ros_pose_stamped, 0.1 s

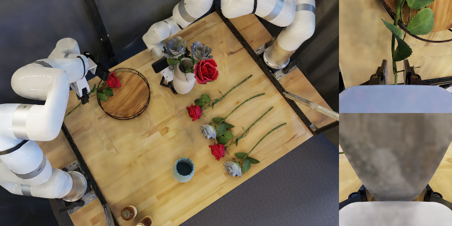R 106 -84 23, -96 -2 -27, -2 100 0, 76. L 297 323 61, -31 24 -92, -95 -17 27, 27. Camera -252 230 1258, 23 -15 -96, -55 -84 0
right_pose: {position: {x: 0.1058, y: -0.0840, z: 0.0232}, orientation: {x: 0.007, y: -0.798, z: 0.006, w: 0.603}}
right_gripper: {position: 0.0763}
left_pose: {position: {x: 0.2975, y: 0.3232, z: 0.0613}, orientation: {x: 0.738, y: -0.645, z: -0.199, w: 0.011}}
left_gripper: {position: 0.0271}

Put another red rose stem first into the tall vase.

right_pose: {position: {x: 0.1059, y: -0.0840, z: 0.0233}, orientation: {x: 0.007, y: -0.797, z: 0.007, w: 0.603}}
right_gripper: {position: 0.0662}
left_pose: {position: {x: 0.2966, y: 0.3234, z: 0.0574}, orientation: {x: 0.737, y: -0.645, z: -0.201, w: 0.012}}
left_gripper: {position: 0.0281}
